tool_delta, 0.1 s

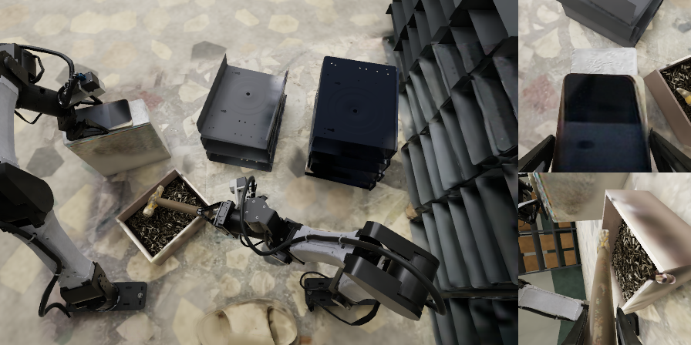R -133 735 210, -91 30 29, 29 95 -11, 24. L -401 646 441, 57 79 22, 36 0 -93, 89. Camera 875, 1 91 40, 100 -1 0

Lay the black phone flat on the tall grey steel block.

R489500499500494500476 L503499508497506498459
